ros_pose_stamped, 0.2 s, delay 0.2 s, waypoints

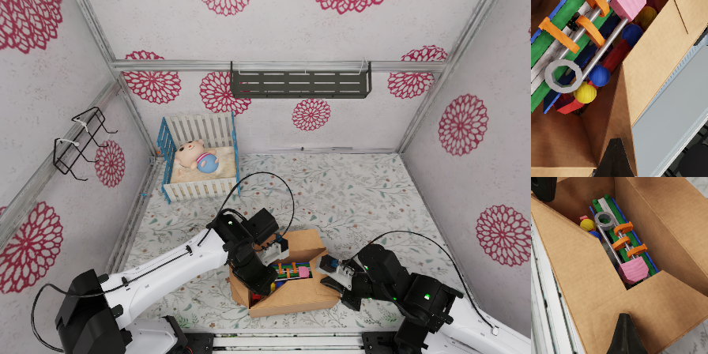R 135 -101 127, 27 66 -70, 93 -37 1, 0. L 111 57 143, -29 -36 -89, -59 -66 46, 0. Camera -57 52 803, 64 1 -77, -1 -100 -1
right_pose: {position: {x: 0.1355, y: -0.1007, z: 0.1267}, orientation: {x: -0.763, y: -0.519, z: -0.323, w: 0.212}}
right_gripper: {position: 0.0000}
left_pose: {position: {x: 0.1115, y: 0.0573, z: 0.1428}, orientation: {x: 0.908, y: -0.345, z: -0.073, w: 0.225}}
left_gripper: {position: 0.0000}

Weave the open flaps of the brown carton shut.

right_pose: {position: {x: 0.1335, y: -0.1027, z: 0.1227}, orientation: {x: -0.766, y: -0.520, z: -0.316, w: 0.208}}
left_pose: {position: {x: 0.1615, y: 0.0570, z: 0.1728}, orientation: {x: 0.908, y: -0.342, z: -0.074, w: 0.229}}
